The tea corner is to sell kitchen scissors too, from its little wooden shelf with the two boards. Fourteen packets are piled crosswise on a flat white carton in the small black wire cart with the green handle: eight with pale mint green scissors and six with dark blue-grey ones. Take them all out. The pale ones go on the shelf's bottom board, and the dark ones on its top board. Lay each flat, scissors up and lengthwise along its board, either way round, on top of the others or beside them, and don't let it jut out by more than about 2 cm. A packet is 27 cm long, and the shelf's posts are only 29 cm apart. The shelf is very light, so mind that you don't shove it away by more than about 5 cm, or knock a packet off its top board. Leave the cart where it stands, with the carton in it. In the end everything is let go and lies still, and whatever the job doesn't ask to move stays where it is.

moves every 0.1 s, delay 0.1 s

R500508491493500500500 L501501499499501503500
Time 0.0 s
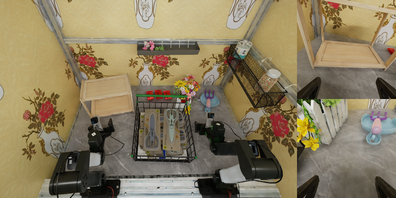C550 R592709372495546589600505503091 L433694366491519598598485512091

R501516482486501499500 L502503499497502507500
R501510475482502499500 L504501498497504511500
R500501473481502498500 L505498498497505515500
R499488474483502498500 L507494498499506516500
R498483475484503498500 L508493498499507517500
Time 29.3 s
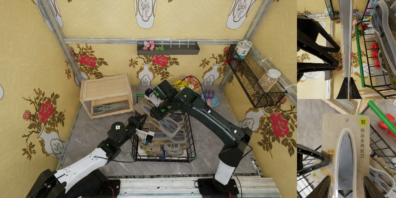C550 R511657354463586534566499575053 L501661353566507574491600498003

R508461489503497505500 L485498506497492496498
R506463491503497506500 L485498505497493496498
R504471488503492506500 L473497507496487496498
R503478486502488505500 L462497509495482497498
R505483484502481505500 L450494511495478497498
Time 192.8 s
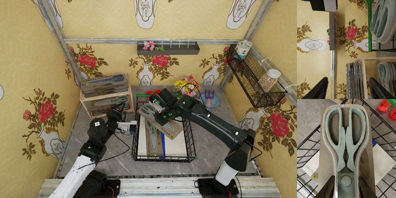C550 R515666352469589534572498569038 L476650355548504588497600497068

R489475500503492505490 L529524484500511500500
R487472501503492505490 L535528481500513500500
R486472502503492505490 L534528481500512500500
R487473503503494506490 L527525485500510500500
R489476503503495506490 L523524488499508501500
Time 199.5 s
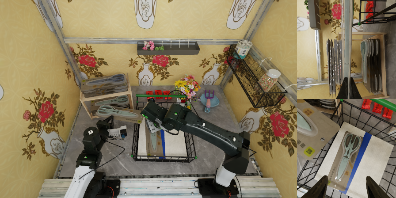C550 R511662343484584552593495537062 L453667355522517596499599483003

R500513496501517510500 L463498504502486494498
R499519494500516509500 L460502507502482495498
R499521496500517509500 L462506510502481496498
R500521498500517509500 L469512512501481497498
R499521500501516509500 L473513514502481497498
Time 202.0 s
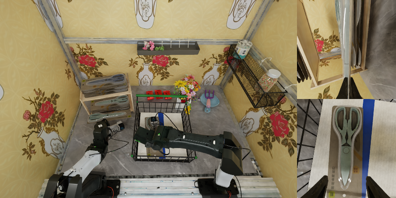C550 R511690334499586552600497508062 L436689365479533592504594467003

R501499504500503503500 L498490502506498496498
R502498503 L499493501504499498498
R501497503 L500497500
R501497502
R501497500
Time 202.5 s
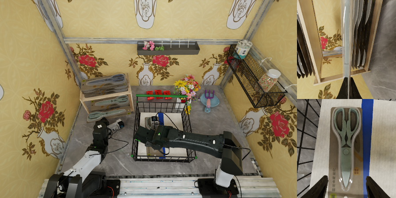C550 R511690335499586552600498505062 L435687365479530593507596471003

R500497499
R500497499
R500497499
R500497499
R500498499
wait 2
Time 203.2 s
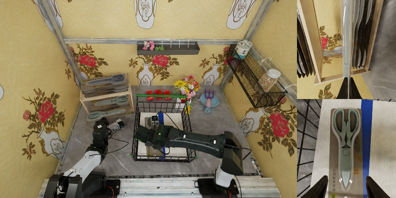C550 R511690335498585552600499505062 L435687365479529593507596472003

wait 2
R495504504500498501500 L500497507501501500498
R490507508501498503500 L499493514503502500498
R489519517502498503500 L497494526
R490530523501499502500 L495493535502502500498
R492527518 L497488530503502500498
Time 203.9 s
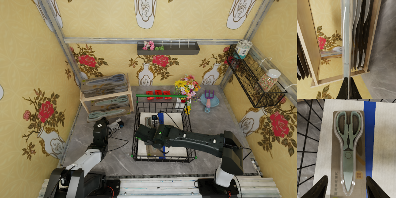C550 R510693340495585553600502505062 L433690371478532592506595468003

R493532516 L498484532505502500498
R494536514500499499500 L497486534505502500498
R496540512 L494491541503502500498
R496540511499499498500 L493493542
R497534507499499497500 L493491542503502499498
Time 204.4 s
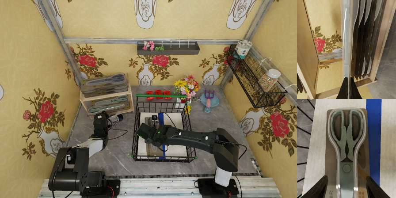C550 R511704344497585553600501504062 L431690383478532592506595468003

R498528504499499497500 L494491542503502499498
R499521503499499497500 L494490542504502500498
R500516502499499497500 L494490541505501500498
R500515501499499497460 L496501529502501500498
R500515501498499497460 L498511517499501499498
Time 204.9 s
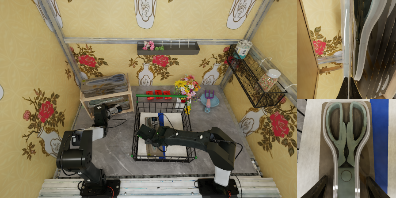C550 R510706345497585553600501505043 L428689395478530593507595470003

R500515500498499497460 L500520506493502498534
R500515500498499497463 L500523502488502497534
R501515500498499496463 L500518503486502496522
R502515499498499496463 L500516504484501496500
R505510500497499494490 L500509506487501496500
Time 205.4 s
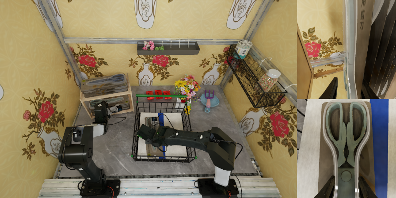C550 R510706345497585553600501505038 L428692397479539590507592462035

R508505501496498492490 L500504506491501496500
R508490503496499493490 L501506497493500496500
R509475505496499494490 L502507489494500497500
R508473503497500495490 L503507487495500497500
R500468505499496498490 L506508477496501497500
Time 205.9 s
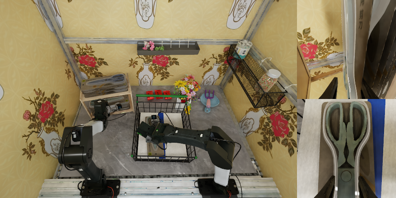C550 R512703347501587550600496505038 L428691397479542588509591459035

R493464505501492501490 L510512468495502497500
R495459506501485501490 L516509467495505498500
R498455506501480501490 L521502474497509498500
R503446506501476502490 L530494475498514498500
R503438507502474504490 L536492472498519499500
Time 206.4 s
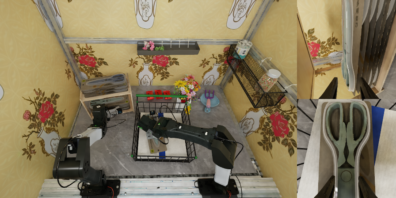C550 R513694349494589546597494524038 L433687386485539591507592462035

R500434506503473505490 L543488466499522499532
R498436504503472505490 L547484463501524499532
R496442501502473504490 L549485462501525499517
R496447499502474503490 L550487462501525499500
R495454498502478503490 L547493466500523499500
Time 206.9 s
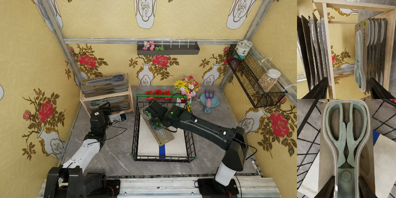C550 R513677352478589541586497551038 L449671373511524596499597476067

R495459497502481504490 L543499469499520499500
R496463496502484504490 L537504474498517500500
R496466497502486504490 L536506475498516500500
R496467498502487504490 L537505476499516500500
R495469499503489504490 L536505477499515500500
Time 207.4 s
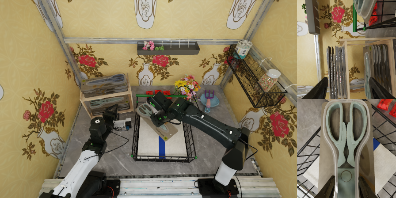C550 R513668352471589536576498565038 L464664363532514594496599486067

R495472500502490504490 L537505477500515500500
R494476500502490504490 L537504476501515500500
R494479501501491503490 L533505479500513500500
R493480501502492503490 L532501480502513499500
R493479501502491503490 L533499480503513499500
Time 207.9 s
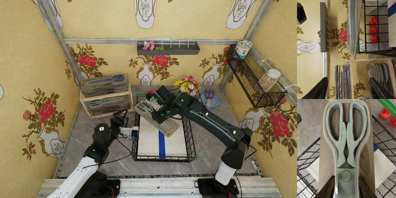C550 R512663352467588534569498572038 L479660354550507587496600494067

R494482500502493504490 L524503486501509499500
R494481502502495504490 L523502487501509500500
R493481504502496505490 L523501487501508499500
R493481504503497505490 L526501485502509499500
R494484502502498505490 L526501485502509499500
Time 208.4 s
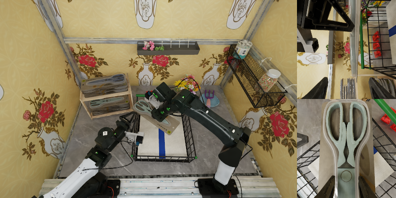C550 R512660353465588533566498575038 L489658348561501579499600499067

R495487500502498504490 L521502495501506500500
R495487500502499504490 L519504504499504501500
R494487501502499504490 L517507511498502502500
R494486501502499505490 L516506513497501502500
R494488501502499504490 L511498510
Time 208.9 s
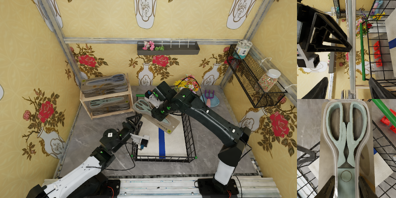C550 R511658353463587533565499576038 L496661348565503576498600498067

R496493500501499503490 L509491508
R498496501 L509491508
R498498501 L509496508
R499498501 L509498508498501501500
R499498501 L509497508
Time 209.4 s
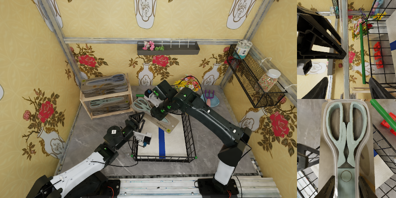C550 R511657353462587532565500576038 L498659351565501576499600500067

R499498501 L509497508
R500498501 L508499507
L508501506
L507501505498501501460
L506499504499501501460
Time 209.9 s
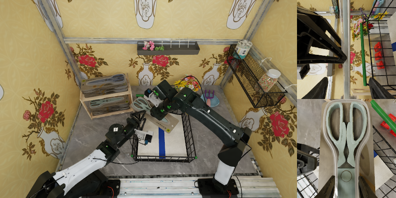C550 R510657353461586533565500576038 L499658353565501576498600500039

L505499503499501501460
L505499502499501501471
L505500502498501501482
L505500502
R501501498 L505501501
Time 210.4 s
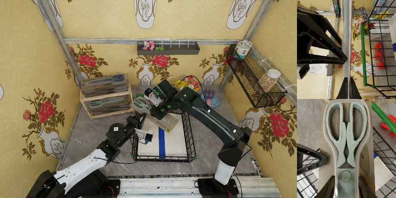C550 R510657354460586533565501576038 L499658353565501576499600499003

R501501498 L504502501
R500502498 L503503500
R500503498 L502504500
R499503498 L502504499
R499503498 L501504499
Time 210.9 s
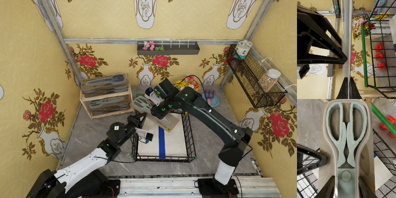C550 R511656354460585533565501576038 L500657353565501576499600499003

R499503498 L501504499
R499503498 L501503500
R499503499 L501503500
R499503499 L500503500
R499502499 L500503500
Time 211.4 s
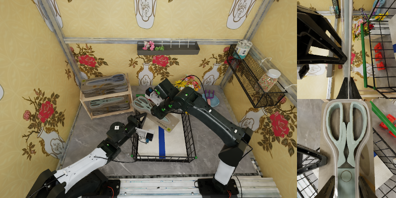C550 R511656354460586533565501576038 L500657353565502576499600498003

R499502499500500499517 L500503500
R499503498500500498517 L500503500
R502499496500500498515 L500503500
R509496498 L497496501
R515481501500502502500 L490492501502496496498
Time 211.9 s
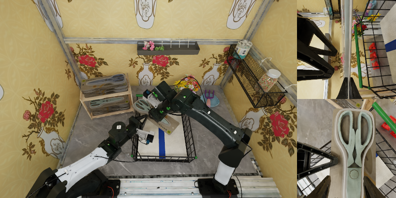C550 R509657352462586534564498577053 L501662353566509575493600495003

R515466500502502505500 L485495502500494497498
R514466501502502505500 L486495501500494497498
R519464496504502508500 L474498501498490497498
R526466490505502509500 L462501502496486497498
R526469490504502508500 L462503502496486497498
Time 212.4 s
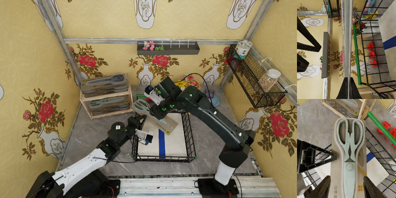C550 R512647350458583537564498577053 L497661353562511578492599493003

R525469490505502509500 L458505501495484496498
R523476492504502508500 L455508501494483496498
R522485492503502506500 L452509501494482496498
R519488495502502505500 L449506502496481495498
R515488497502502505500 L449506502496481494498
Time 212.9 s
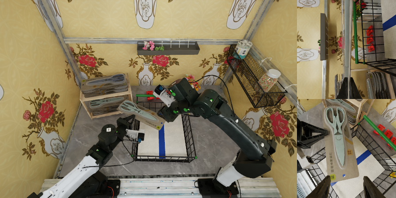C550 R520638343452577542564498577053 L479661353545513589496599487003

R512490500501502505500 L453508502496483495498
R509494502501501504500 L453506502496482495498
R507495503500501504500 L453505503497482494498
R506495504500501503500 L454504503498482494498
R506494504500501503500 L453504506500481495498
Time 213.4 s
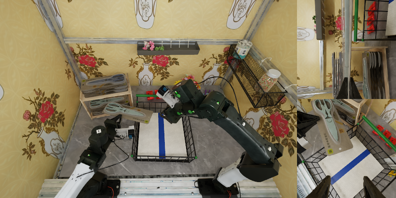C550 R521638342451576543564498577053 L463662354526516595501599483003

R506494504500501503500 L453505507501480496498
R506494504500501504500 L459505507501481497498
R505494503500501503500 L462511509500481498498
R503495501 L465516511500481498498
R500498499 L468522513499482499498
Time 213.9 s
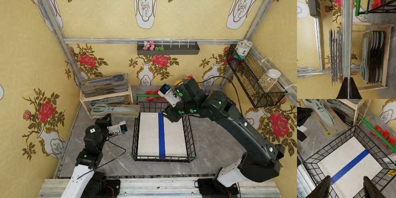C550 R523637343451575544565499576053 L449665357505519598504598481003

L471522514500483499498
L477515512502485499498
L480510512504486499498
L483506510505488498498
L485504509505489498498
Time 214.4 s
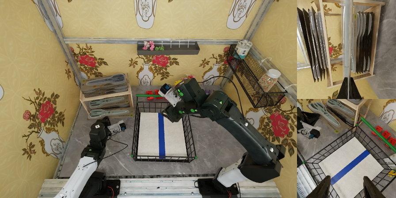C550 R522636343450575543565500576053 L442679362489531594503595469003

L488498506506491497498
L489498505507492497498
L491498504507493497498
L492500504506494497498
L493500503505494498498
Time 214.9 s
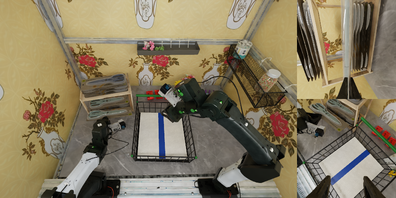C550 R522636343450575543565500576053 L439683364484533593503594467003

L493499504505494498498
L493499503506494498498
L493498503506494497498
L493497503506494497498
L494495502507495497498
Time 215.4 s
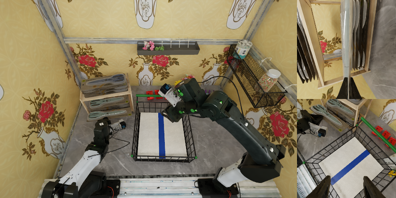C550 R522636343450575543565500576053 L439686365481535592503594465003

L494494501507496497498
L495492501507496497498
L495492500507496497498
L495493500507496497498
L495493500507497497498
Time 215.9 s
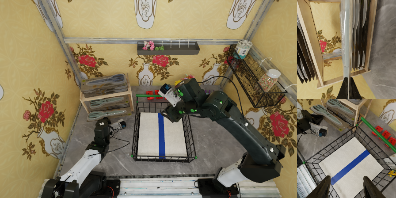C550 R522636343450575543565500576053 L438686365480533592503594467003

L496493500506497497498
L497493501505498498498
L499493501504499498498
L499496500
hold
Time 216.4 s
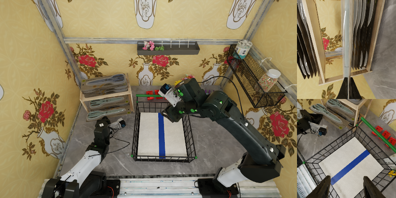C550 R522636343450575543565500576053 L438684365479529593506596471003

hold
hold
hold
hold
hold
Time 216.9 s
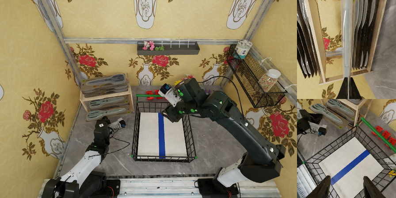C550 R522636343450575543565500576053 L438684365479529593506596472003

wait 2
L500497507501501500498
L500493515503502500498
L497494526502502500498
L495493535
L495488541503501501498
L495484543505502501498
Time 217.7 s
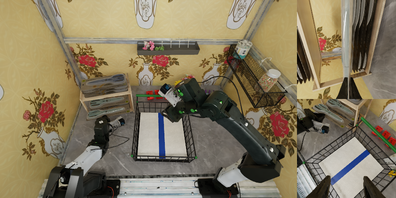C550 R522636343450575543565500576053 L435687374478533592507594468003

L495484543505502501498
L494486543504502501498
L494489542503502501498
L494491542503502501498
L494490541504502501498
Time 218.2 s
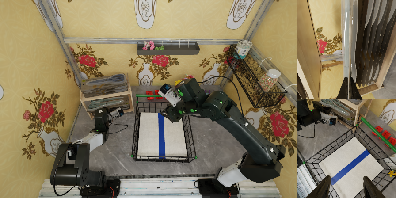C550 R522636343450575543565500576053 L432686389478532592508595469003

L494490540505501502498
L496498529503501501498
L498507519501501501498
L499513509497501500534
L500515506494501500534
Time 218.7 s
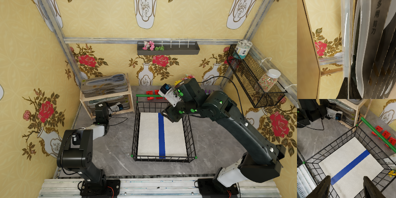C550 R522636343450575543565500576053 L430688396478532592508595469024

L500510506494501500522
L500507508494501499500
L500508502495501500500
L501510495495500500500
L503512484495500500500
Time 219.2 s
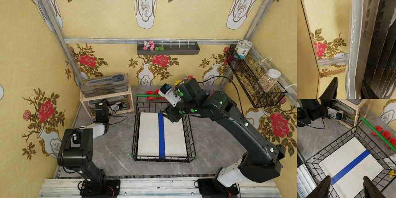C550 R522636343450575543565500576053 L430688396479533592508595468035

L505513474494500500500
L508506466494500500500
L509498466495500500500
L508501474495500499500
L506498474494500499500
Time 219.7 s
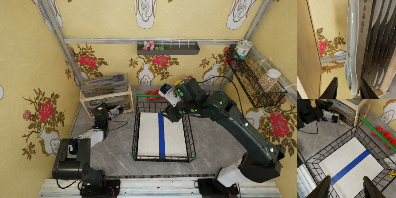C550 R522636343450575543565500576053 L433683387479531593508595470035

L506496472493500500500
L507496473493500500532
L506500478493500500532
L503515486490499500516
L501524491488499500500
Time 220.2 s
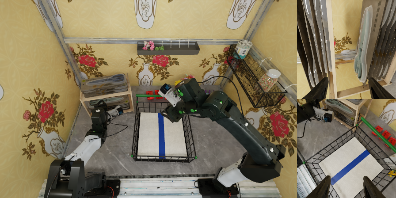C550 R522636343450575543565500576053 L434675380480528594508596473067

L500524494489499500500
L501519495492500500500
L501516496493500501500
L501516496493500501500
L501514497494500501500
